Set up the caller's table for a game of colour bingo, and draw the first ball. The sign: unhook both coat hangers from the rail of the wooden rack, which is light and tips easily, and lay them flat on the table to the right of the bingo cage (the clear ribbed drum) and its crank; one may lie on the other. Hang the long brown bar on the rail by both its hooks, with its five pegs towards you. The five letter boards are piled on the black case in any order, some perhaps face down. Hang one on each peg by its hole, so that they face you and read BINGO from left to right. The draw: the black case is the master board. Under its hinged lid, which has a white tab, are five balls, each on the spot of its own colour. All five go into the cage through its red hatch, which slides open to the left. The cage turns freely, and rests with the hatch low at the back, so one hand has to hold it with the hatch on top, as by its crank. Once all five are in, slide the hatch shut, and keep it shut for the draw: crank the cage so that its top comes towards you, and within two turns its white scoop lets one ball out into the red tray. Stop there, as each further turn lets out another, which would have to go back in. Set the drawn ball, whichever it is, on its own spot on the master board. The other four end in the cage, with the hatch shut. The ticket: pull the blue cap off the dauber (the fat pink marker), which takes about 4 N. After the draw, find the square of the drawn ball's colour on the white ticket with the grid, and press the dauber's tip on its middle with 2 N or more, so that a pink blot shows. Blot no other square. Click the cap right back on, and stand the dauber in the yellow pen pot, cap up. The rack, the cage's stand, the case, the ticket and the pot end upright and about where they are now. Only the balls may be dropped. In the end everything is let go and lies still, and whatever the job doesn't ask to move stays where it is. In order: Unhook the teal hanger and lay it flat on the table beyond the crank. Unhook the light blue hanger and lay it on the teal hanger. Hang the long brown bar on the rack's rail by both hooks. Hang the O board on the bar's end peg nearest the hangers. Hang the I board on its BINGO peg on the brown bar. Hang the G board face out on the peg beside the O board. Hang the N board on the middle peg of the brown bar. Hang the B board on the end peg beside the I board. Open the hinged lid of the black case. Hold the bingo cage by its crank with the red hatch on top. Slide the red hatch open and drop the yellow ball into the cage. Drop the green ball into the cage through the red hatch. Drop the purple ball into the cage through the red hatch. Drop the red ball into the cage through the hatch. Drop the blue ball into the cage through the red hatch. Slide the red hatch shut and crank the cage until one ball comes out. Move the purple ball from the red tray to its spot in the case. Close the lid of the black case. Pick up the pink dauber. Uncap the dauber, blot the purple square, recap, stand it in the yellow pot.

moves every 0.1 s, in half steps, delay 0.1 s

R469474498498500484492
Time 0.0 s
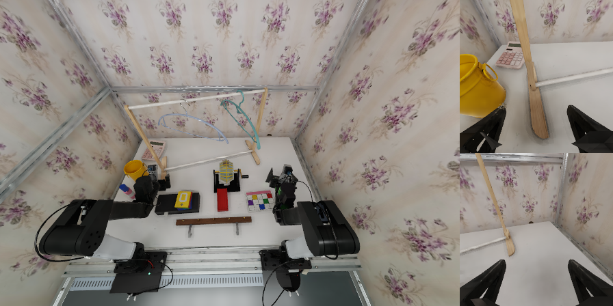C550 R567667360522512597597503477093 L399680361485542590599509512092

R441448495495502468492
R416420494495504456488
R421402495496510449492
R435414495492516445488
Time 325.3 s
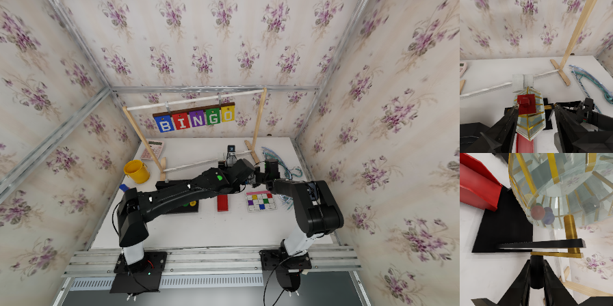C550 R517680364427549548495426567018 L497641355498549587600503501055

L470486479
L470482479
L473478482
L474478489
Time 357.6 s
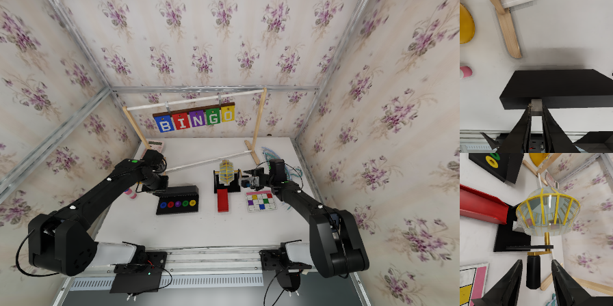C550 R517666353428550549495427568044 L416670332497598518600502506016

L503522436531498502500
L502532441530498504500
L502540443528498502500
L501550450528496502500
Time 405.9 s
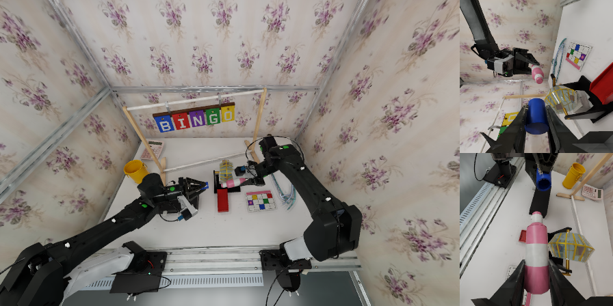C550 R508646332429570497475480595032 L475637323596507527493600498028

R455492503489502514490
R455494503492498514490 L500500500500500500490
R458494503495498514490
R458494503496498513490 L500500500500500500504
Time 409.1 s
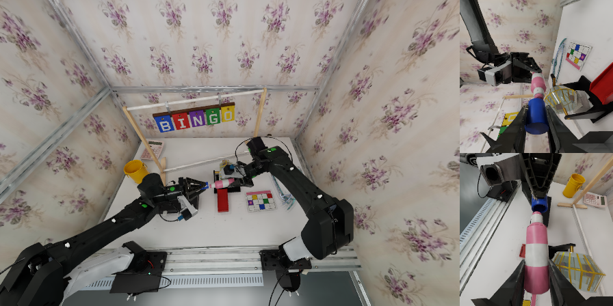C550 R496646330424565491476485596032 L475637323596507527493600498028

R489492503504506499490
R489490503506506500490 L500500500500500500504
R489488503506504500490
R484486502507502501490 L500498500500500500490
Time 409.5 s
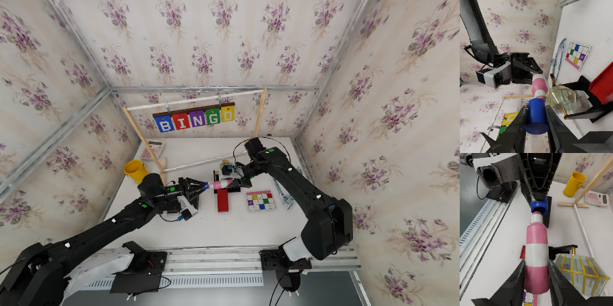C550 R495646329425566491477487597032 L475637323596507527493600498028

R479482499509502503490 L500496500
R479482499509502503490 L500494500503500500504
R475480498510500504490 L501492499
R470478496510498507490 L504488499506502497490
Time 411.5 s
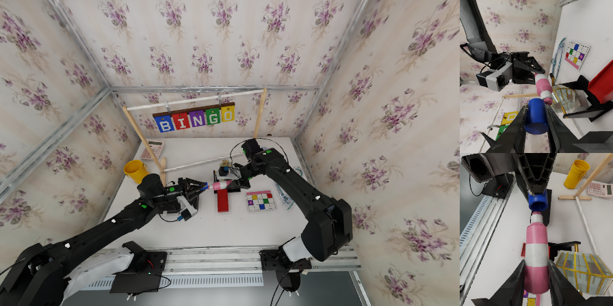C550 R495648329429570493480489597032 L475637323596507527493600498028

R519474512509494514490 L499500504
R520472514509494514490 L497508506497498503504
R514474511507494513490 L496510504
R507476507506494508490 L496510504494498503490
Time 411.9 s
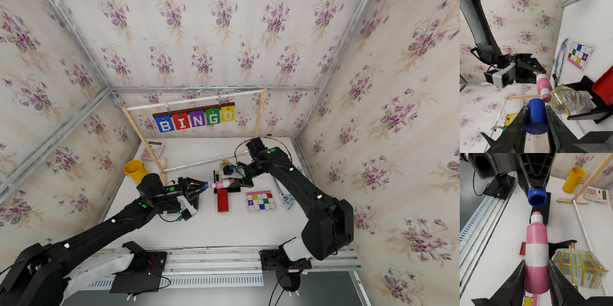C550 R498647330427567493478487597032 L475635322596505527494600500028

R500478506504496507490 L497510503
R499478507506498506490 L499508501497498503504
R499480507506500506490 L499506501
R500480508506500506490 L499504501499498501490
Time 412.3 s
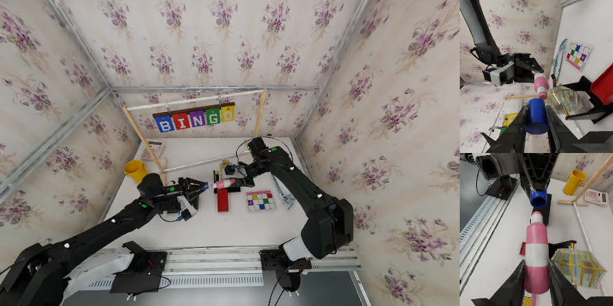C550 R498647330425566491477486596032 L475636322596507527493600499028

R500482508504500504490
R500486506 L500500503500500500504
R500494503
L500498503501500499490
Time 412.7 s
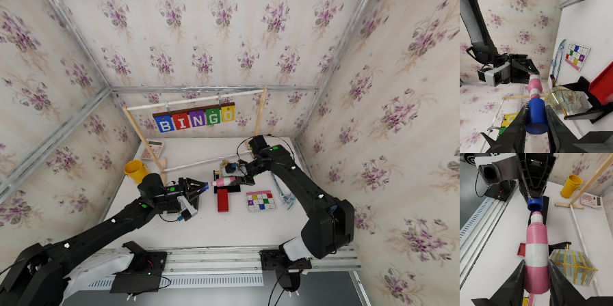C550 R498644331424565493477483596032 L475637322596507526493600498028

hold
L500498500501500499504
hold
L500498500501500499490
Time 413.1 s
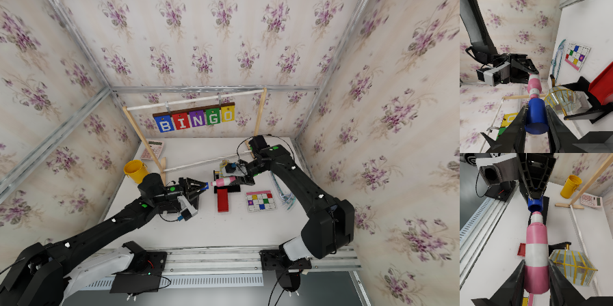C550 R498644331424565493477483596032 L475637322596508526493600498028

hold
L500500500500500500504
hold
L500502500500500500490
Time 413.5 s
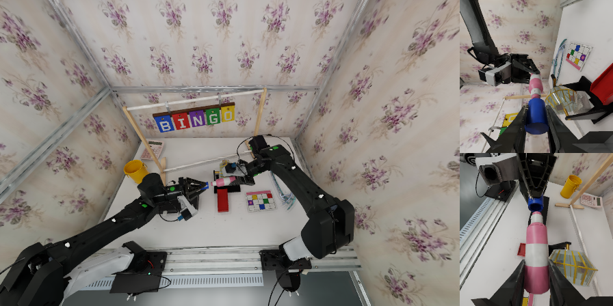C550 R498644331424565493477483596032 L476636323596507527493600499028

hold
R494502497 L500502500499500501504
R490502496
R487504493 L499502499499500501490
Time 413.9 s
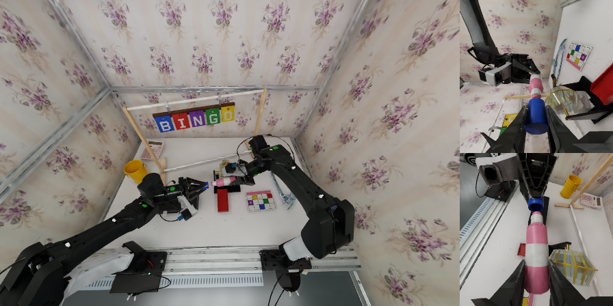C550 R498644331424565493477483596032 L476636323596507527493600499028

R483502495
R479502493 L499502499499500501504
R482504493
R483504495 L500500500500500500490
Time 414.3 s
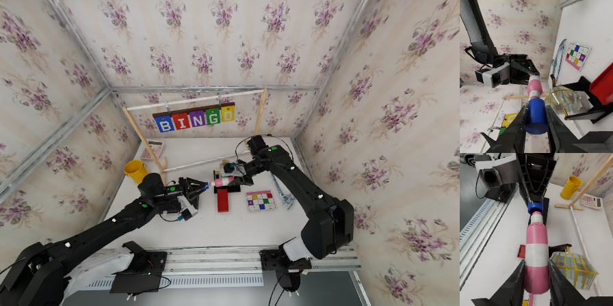C550 R496644331424564492477484596032 L476637323596507526493600498028

R483504495
R486504495 L500496500501500499504
R482504493
R476504490 L501496499503500500490
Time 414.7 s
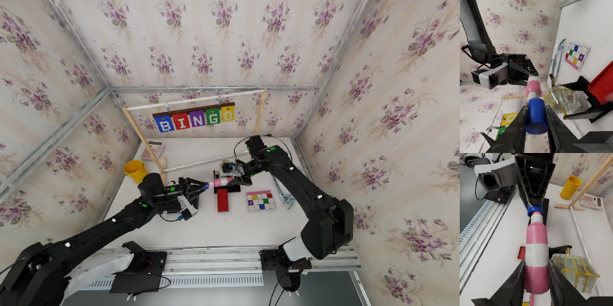C550 R495644331424564493478485596032 L475637323596508527493600497028

R476504490 L501496499
R473502488 L501494499504500499504
R470498488 L503494497
R480498495 L501498499501502499490
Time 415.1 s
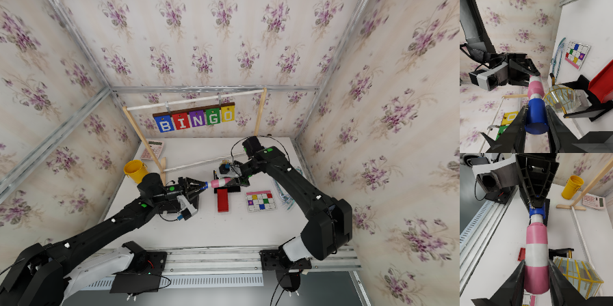C550 R492644330424565492477485596032 L475637323596508527493600498028

R480498495
R476498493 L500500500500500500504
R476498493
R470496491507498501490 L501500499500502500490
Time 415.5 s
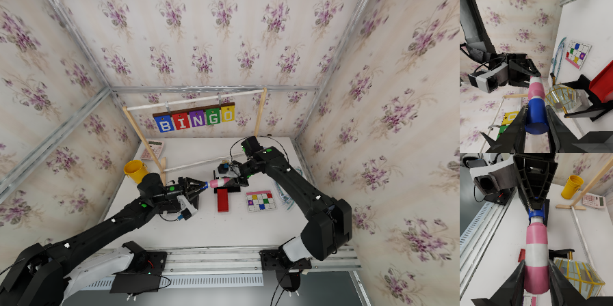C550 R491644330424565492478486596032 L475637323596507528493600498028

R472496492
R480498495 L501500499500500500504
R479498493
R472498492 L500500500500500500490
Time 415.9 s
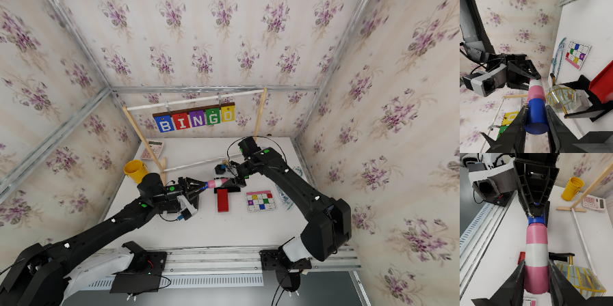C550 R489644329424565492478485596032 L475637323596508528493600498028

R472496492
R467496491506498503490 L501498499501502499504
R462494488506498503490 L501496499
R500500500500500500490 L501496499501502499490
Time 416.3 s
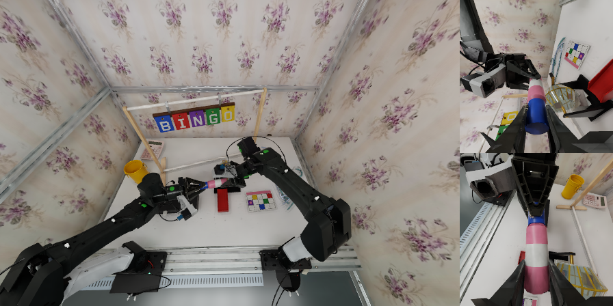C550 R489645329425566493479486597032 L475637323596508528492600497028

R500500500 L503494497
L504494499501500499504
R496500496 L504496499
R494500497 L503494500501500499490
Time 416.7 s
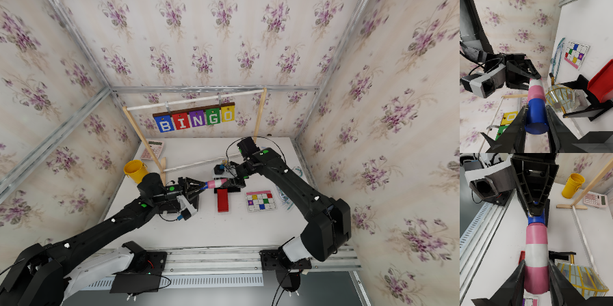C550 R489645329426567493479487597032 L475637323596508528492600497028

R494498497 L501496499
R496500499 L501496499501500499504
R496500499 L501496499
R497500500501500501525 L501496499501500499490
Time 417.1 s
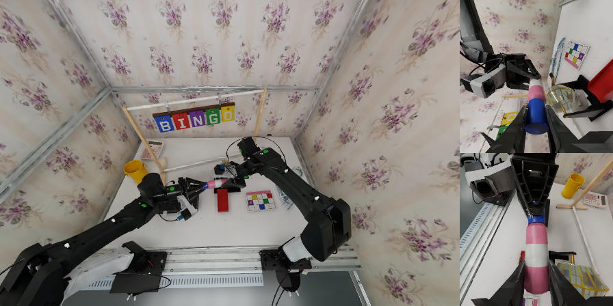C550 R489645329425566493479487597032 L475637323596508528492600498028

R496500499500500500525
R497500500501500499517 L500500500500500500504
L496504504
R503504500 L494506506497498500490
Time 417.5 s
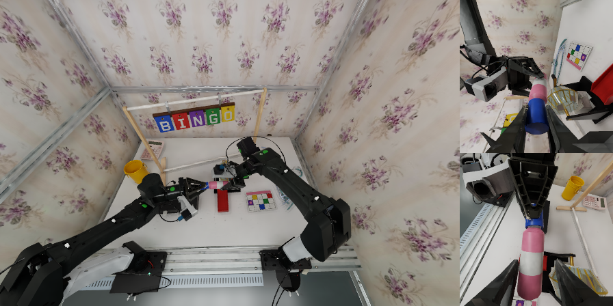C550 R488644329425565492478486597055 L476636322596507526493600500028

R503504503 L494506506
R521488504500502497509 L497506503497498500504
R540472505500502497509 L499506501
R552458506500502497513 L476504496497500503490
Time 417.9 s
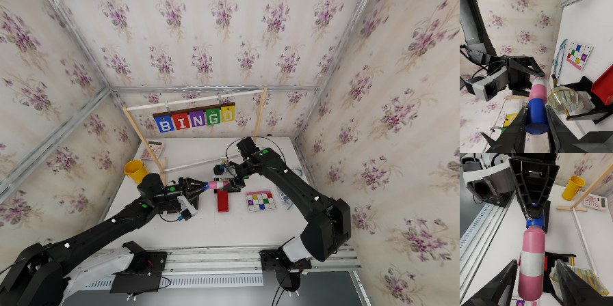C550 R488644328425566492478486597059 L476636322596506526494600499028

R561446506500500500508 L453502491
R561446498497498500513 L436502488492496500504
R559450491496496499509 L438504481487494499500
R541470487494496500505 L445512485475490500490
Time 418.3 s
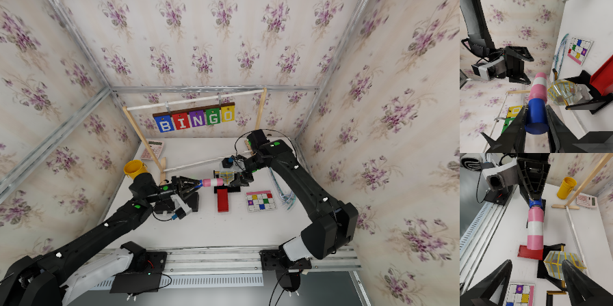C550 R497636332425566496480483597077 L468634323595505531495600500028

R524488484493496499500 L446514495465486499490
R511500483492496500500 L448516505456480496504
R507500490494498500500 L448518511452476495500
R506498494 L449514512448474494490
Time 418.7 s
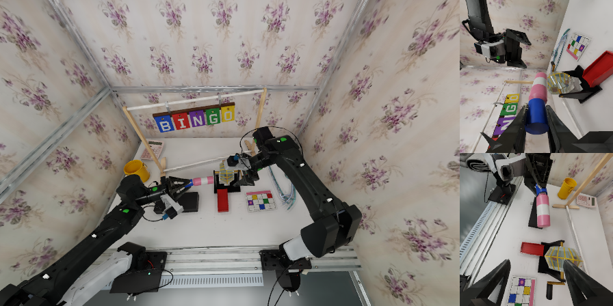C550 R501633331425566494479484596079 L459633325591507540498599487028

R504498496 L448508516448472494490
R503498497 L448502519449468492504
L447498521450466494500
L445502519452466492490
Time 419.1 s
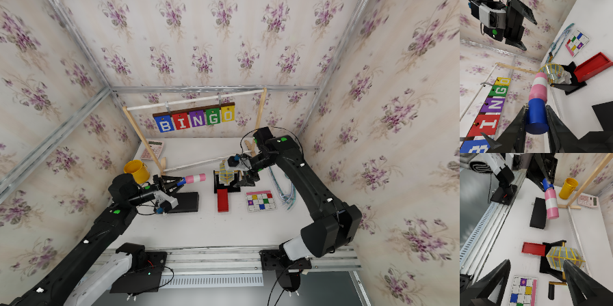C550 R501633330425566493478486597079 L450634328585514551505594466028

L444502521450464491490
L442506519450464491504
L444504518452464489500
L444502518453464491490
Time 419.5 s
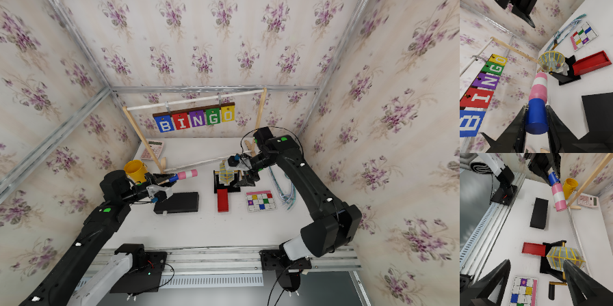C550 R501633330425566493479486597079 L442634332576522561515586450028

L444504518455464489490
L445504516455464489504
L442508516453462488500
L444508515455462486490
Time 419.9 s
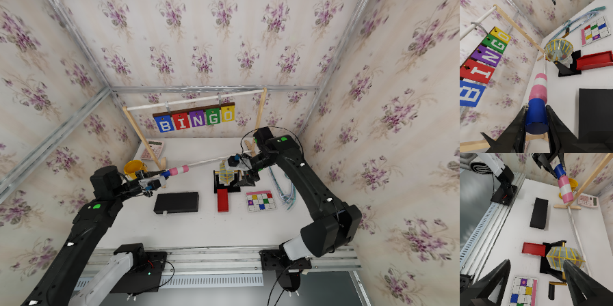C550 R501633330425566493479486597079 L432632337564531570532573439028

L444506515457460486490
L444506515457460486504
L444500515460460486500
L441498515463458486490
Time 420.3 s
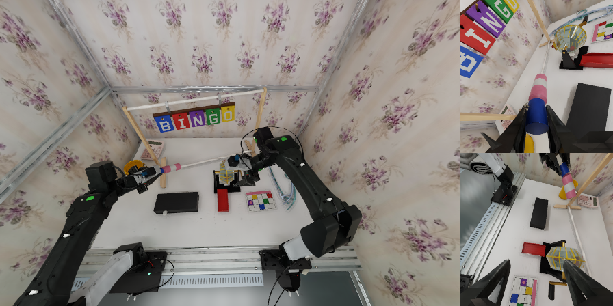C550 R501633330425566493479486597079 L423634341552543574549556433028

L442502514463458486490
L442502511463456486504
L442502514463456486500
L439500514466454486490
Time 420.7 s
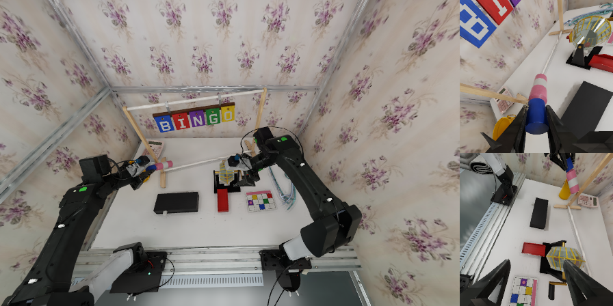C550 R501633330425566493479486597079 L413634345539552576566542438028

L439500514466454486490
L439500511467454485504
L439500511469454486500
L439500511469452486490
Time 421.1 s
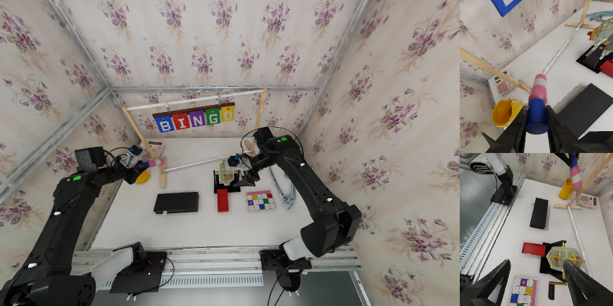C550 R501633330425566493479486597079 L404634348525562574581528449028

L439500511469452486490
L439500511470450488504
L438500509470450488500
L436500508472450489490
